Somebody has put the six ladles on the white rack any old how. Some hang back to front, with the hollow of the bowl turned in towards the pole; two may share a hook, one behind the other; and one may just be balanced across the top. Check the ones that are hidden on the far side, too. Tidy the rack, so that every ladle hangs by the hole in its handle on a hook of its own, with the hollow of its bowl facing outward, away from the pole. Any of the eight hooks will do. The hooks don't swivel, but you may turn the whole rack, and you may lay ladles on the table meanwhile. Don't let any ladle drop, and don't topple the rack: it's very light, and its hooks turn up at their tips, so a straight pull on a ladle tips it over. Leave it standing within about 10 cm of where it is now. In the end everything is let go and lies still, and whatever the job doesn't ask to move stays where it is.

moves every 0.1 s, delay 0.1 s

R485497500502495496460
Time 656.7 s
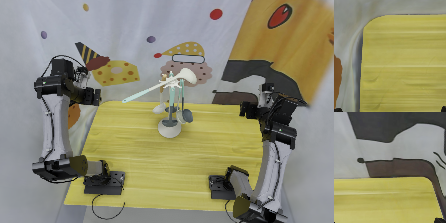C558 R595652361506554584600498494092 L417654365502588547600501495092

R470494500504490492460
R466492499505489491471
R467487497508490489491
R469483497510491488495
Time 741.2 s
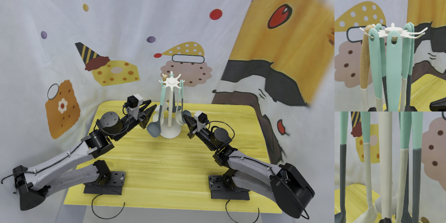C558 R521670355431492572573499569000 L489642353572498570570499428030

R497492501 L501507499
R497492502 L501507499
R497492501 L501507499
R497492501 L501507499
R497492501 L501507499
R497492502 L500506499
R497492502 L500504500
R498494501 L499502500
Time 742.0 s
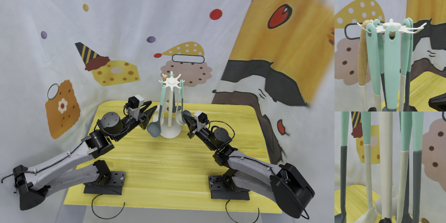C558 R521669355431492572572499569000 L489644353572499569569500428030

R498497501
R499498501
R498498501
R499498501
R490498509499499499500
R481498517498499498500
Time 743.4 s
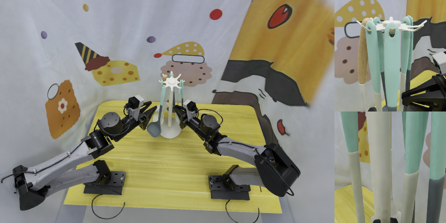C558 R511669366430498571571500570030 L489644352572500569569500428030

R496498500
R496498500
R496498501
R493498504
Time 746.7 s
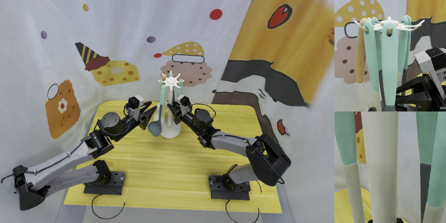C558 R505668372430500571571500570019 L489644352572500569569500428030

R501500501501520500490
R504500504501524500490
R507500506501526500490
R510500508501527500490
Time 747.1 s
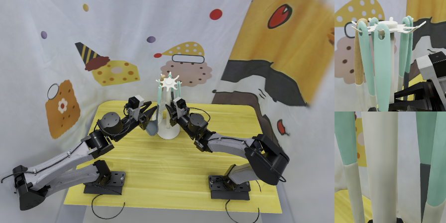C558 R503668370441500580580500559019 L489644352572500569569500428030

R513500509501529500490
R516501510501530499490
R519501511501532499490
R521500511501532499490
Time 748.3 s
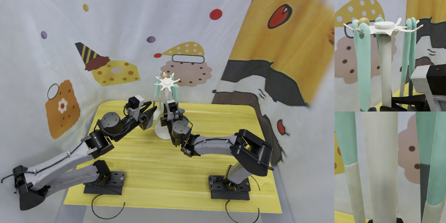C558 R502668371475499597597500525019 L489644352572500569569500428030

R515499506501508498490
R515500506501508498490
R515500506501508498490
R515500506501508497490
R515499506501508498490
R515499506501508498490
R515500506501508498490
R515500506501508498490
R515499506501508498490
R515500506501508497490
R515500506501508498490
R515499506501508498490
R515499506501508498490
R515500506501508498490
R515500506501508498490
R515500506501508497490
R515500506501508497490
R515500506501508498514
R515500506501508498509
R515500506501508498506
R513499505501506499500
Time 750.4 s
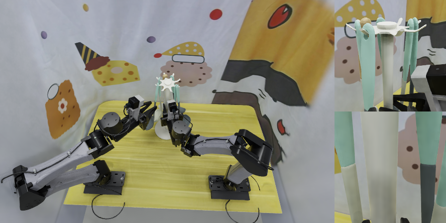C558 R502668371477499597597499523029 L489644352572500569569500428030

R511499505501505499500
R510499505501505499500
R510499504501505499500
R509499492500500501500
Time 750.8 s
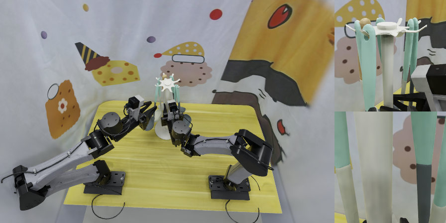C558 R503668371477499597597498523028 L489644352572500569569500428030

R507499479500495502500
R509500465500491503500
R511500455500487504500
R511500467500490504500
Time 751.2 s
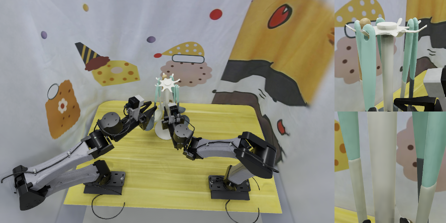C558 R503668365472499596596499528028 L489644352572500569569500428030

R513500468501490504500
R514501465501490503500
R514502462501489503500
R523486470503486503504
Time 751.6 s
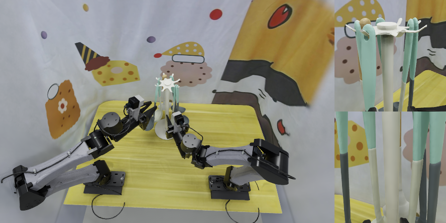C558 R505668354463497593593501537028 L489644352572500569569500428030

R532475480505483502500
R535472491507480499500
R529477499508479495500
R514494505506478489500
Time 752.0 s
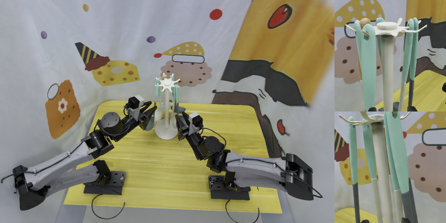C558 R517652349453483587587509549031 L489644352572500569569500428030

R502505506504476486500
R498501506504474488500
R500488503505473492500
R504474499506473497500
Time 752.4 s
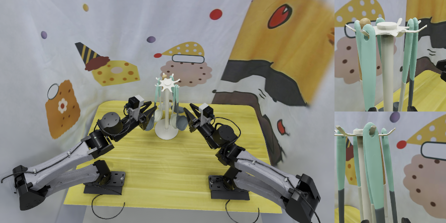C558 R524649356440484579580498560031 L489644352572500569569500428030

R505469496506472499500
R496481493502476499500
R487495492499480498500
R481504490497484498500
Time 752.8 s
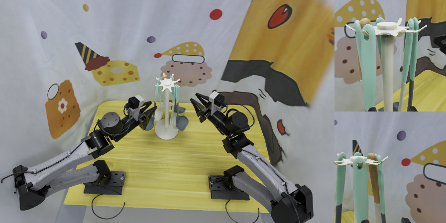C558 R528640360428480566569494572031 L489644352572500569569500428030

R486503494498489498500
R489499497498492499500
R491497498499493500500
R492498499498494500500
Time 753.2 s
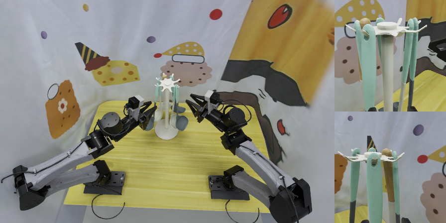C558 R524641359421483559561494579031 L489644352572500569569500428030

R494500498498495500500
R497498497499497500500
R499498496
R499499496
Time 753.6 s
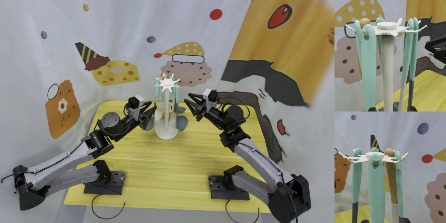C558 R522641360419484557558495581031 L489644352572500569569500428030

R499500496
R499500496
R500500496
R500500497
R500500497
R500500497
R500500497
R500500497
R501500497
R501499498
R501499498
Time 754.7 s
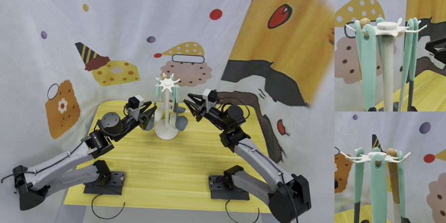C558 R522641360419485556557496582031 L489644352572500569569500428030

R501498499
R501498499
R501498499
R501498499
R501498499
R501498499
R501498499
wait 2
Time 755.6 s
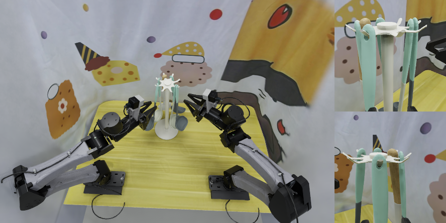C558 R522641359418485556557496582031 L489644352572500569569500428030

hold
R494507502499495500500
R488512503498492500500
R484516505498490500500
R483510506499491500500
R485501504501492501500
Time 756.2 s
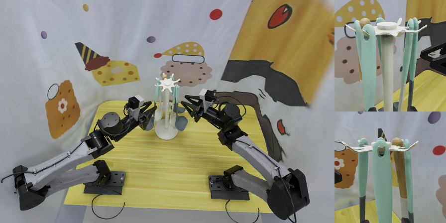C558 R519645360415489551551500586031 L489644352572500569569500428030

R487494502503494502500
R491492501504496502500
R492494502504497502500
R492495503503497502500
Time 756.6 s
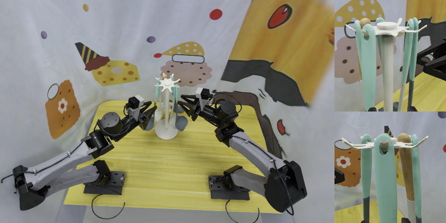C558 R515646361412489546547501589031 L489644352572500569569500428030

R490495504503497501500
R490494504502498501500
R492495504503498501500
R494498504
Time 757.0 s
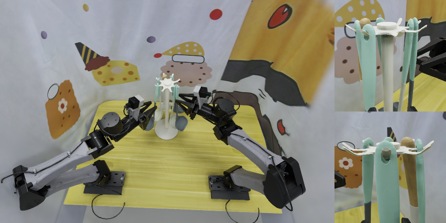C558 R513644362411489544544500590031 L489644352572500569569500428030

R496501504
R498500503
R498499502
R498499502
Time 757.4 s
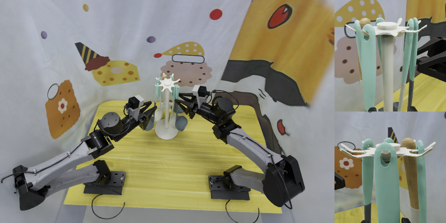C558 R512645363411489543544501590031 L489644352572500569569500428030

R498499502
R498499502
R498499502
R498499502
R498499502
R498499502
R498499501
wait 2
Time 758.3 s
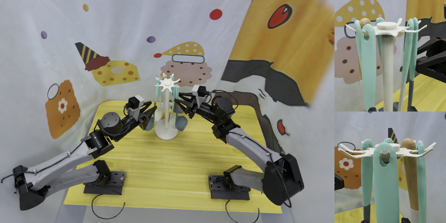C558 R512644363411488543543500590031 L489644352572500569569500428030

hold
hold
hold
hold
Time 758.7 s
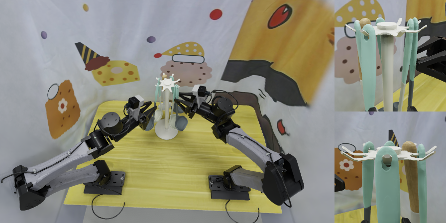C558 R512644363411487543543499590031 L489644352572500569569500428030

hold
R500501502499500500496
R500501503
R500501502500500500478
R500499501500501500481
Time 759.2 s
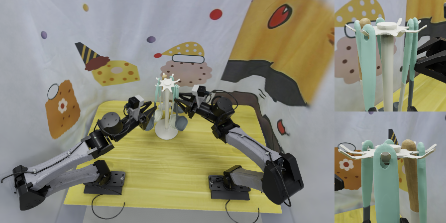C558 R511645363411487543543500590024 L489644352572500569569500428030

R501498500500500500490
R501498500500500500491
R501498500500500500491
R503496499501501500490
R506495498
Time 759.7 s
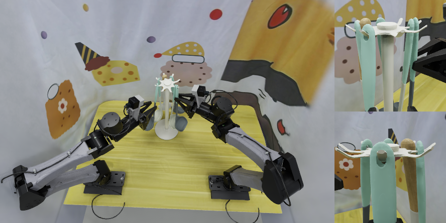C558 R511645363411488543543500590019 L489644352572500569569500428030

R509493497502502501490
R511491495503503502490
R513490494503503502490
R514491494503503502490
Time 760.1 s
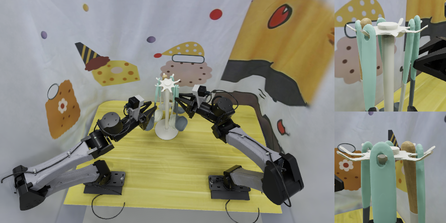C558 R512643363411486543544499590019 L489644352572500569569500428030

R513495495502503501490
R512499495502503501490
R512500495501503501490
R514500495501503501490
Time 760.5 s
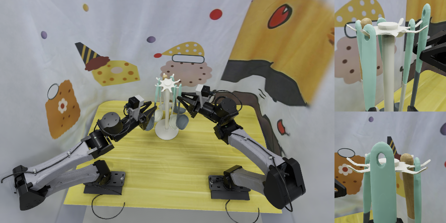C558 R514640362412483544545497589019 L489644352572500569569500428030

R512500497501503500490
R509503498
R506505498
R505506498
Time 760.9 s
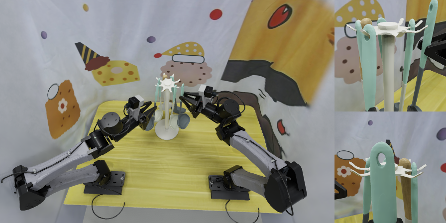C558 R516638361412482545546495588019 L489644352572500569569500428030

R505507499
R505506499
R505507499
R505507499
R505507499
R505507499
R505507499
R505505499
R503504499
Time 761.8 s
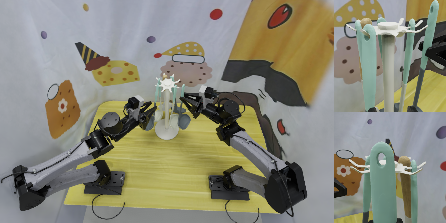C558 R517639361413482545547495588019 L489644352572500569569500428030

R502503500
R501504501
R501504501
R500504501
R500504500
R500504500
R500504500
R500504500
R500503500
R500503500
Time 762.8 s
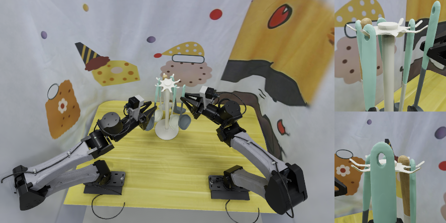C558 R517639360413482546547495588019 L489644352572500569569500428030

R500503501
R500503501
R500503501
R511502496499502499490
R521501492498504498490
R529501488498508496490
R529502487497510495490
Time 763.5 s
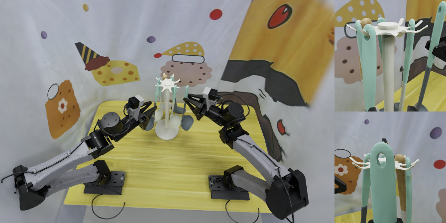C558 R522638359415482549550494586019 L489644352572500569569500428030

R530509485494513492490
R532517485491516490490
R525520493490514491490
R514521492487515494490
